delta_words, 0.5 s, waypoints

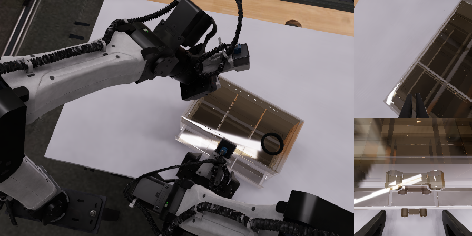R 85 680 125, 39 70 60, 84 -1 -54, 77. L 83 591 288, 62 79 7, 10 1 -100, 6. Camera 709, 0 94 34, 100 0 0

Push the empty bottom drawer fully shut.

R right 14 down 5 away 18 tipaway 8 tipright 4 open 1 L left 10 down 7 near 3 tipnear 1 ccw 1 tipleft 3 open 1
